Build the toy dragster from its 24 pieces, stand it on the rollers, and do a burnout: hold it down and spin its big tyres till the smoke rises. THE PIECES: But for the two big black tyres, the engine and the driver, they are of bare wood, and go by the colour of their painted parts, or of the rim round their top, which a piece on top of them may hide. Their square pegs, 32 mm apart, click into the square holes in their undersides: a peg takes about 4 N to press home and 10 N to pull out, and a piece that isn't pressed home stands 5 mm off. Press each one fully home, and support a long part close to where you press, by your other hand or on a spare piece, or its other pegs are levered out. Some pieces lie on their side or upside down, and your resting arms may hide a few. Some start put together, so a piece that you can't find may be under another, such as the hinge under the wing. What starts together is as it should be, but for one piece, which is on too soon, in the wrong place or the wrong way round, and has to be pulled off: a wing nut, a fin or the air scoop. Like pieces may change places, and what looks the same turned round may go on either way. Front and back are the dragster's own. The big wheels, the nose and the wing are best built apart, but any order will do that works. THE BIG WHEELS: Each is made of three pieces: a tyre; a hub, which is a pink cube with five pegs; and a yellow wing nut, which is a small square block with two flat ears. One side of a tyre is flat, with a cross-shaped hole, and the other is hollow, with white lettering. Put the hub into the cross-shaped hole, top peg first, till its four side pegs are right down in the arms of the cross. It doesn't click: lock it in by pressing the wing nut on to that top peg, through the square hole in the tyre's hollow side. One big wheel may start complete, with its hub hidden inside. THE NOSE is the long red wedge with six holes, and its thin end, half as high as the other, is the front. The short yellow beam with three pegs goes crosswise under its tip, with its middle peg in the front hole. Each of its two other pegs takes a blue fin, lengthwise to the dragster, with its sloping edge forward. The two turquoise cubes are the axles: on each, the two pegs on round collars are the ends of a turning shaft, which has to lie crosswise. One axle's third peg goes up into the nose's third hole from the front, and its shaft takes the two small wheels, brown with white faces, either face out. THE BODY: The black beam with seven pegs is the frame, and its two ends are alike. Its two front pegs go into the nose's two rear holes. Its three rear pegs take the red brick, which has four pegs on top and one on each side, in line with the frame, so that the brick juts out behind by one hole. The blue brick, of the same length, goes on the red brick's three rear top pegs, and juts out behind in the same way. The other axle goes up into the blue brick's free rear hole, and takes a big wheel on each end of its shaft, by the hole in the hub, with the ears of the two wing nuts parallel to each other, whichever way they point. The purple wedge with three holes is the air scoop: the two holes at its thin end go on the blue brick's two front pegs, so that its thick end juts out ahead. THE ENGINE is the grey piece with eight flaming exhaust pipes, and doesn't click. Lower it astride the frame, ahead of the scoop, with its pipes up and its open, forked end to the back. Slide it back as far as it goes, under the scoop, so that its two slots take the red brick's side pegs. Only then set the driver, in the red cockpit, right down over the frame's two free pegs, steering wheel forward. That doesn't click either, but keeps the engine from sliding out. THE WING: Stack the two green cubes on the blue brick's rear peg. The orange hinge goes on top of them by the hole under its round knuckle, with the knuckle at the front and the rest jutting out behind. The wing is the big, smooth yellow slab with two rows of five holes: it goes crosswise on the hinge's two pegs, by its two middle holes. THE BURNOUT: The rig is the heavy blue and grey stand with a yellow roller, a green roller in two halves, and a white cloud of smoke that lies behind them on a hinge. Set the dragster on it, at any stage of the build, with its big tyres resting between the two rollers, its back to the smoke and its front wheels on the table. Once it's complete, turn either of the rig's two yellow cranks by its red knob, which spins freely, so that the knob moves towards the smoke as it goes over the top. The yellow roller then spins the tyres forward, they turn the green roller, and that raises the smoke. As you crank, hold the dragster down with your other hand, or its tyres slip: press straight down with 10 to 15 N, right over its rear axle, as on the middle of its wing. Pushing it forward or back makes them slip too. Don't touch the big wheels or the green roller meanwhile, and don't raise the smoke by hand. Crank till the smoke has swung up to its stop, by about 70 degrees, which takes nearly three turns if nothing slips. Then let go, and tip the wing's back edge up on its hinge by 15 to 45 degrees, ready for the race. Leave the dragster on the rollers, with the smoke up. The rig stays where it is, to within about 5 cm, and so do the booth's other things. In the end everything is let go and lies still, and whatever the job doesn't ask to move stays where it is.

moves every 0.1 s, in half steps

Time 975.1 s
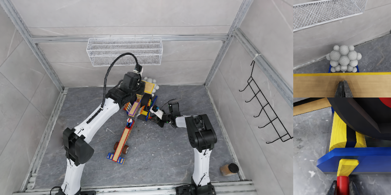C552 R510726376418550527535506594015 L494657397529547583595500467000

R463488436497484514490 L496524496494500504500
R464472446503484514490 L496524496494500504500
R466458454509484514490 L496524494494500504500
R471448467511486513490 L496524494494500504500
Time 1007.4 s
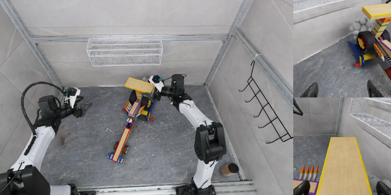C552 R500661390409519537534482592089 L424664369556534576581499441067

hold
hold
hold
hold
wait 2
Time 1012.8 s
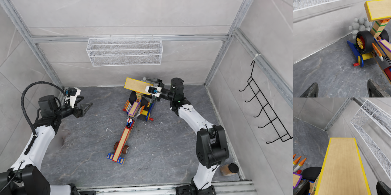C552 R499659388411513544526436572089 L424665368557534575580498440067

R521498475
R544496458502494498500
R567496443502494496500
R581482436506494494500
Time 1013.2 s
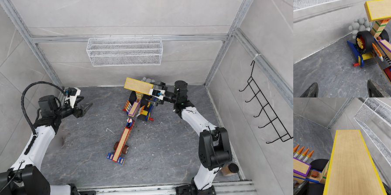C552 R506662385411516543525438574089 L424665368557534575580498440067

R554472446508492496500
R550478446504492498500
R557490444496492502500
R552508452486492505500
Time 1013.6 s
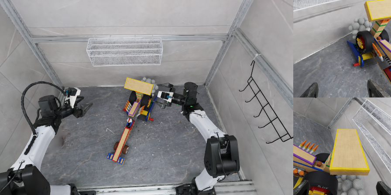C552 R516660379411515543525437574089 L424665368557534575580498440067

R544510466480492509500
R523514475475492513500
R517522479469492515500
R523532483463492518500
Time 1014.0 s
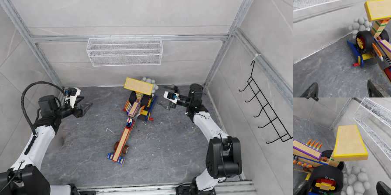C552 R521661377410514540527446580089 L424665368557534575580498440067

R531536487459492522500
R535548488453490524500
R533554487449488524500
R531550485449488524500
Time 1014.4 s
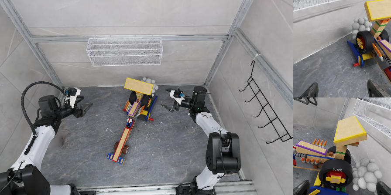C552 R527668378408512536531466589089 L424665368557534575580498440067

R529548483449488524500
R527544481453488524500
R523540481457488522500
R515526481469490515500
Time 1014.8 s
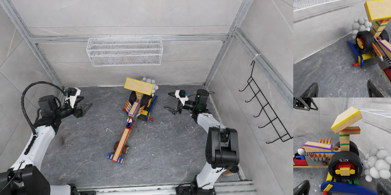C552 R531674378406509532531489595089 L424665368557534575580498440067

R511520482475492513500
R511516482477492511500
R509518486482494509500
R511522488480494507500
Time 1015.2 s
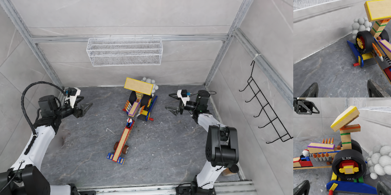C552 R532675377405507529529497596089 L424665368557534575580498440067

R509522486482494507500
R506518492486496505500
R502512498490500502500
R498508504492502500500
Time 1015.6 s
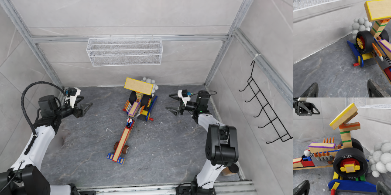C552 R533676377404507528529501596089 L424665368557534575580498440067

R496506506494504500500
R498504506494504500500
R500504504
R500504502
